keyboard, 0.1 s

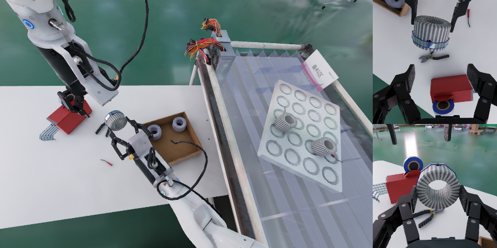R -153 524 264, -67 11 73, 74 -1 67, 62. L -206 461 287, 2 100 1, -58 2 -81, 76. Camera 717, 14 87 47, 99 -15 0

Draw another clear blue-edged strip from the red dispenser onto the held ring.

R> x17 L> a9 s1 q4 l1 z2
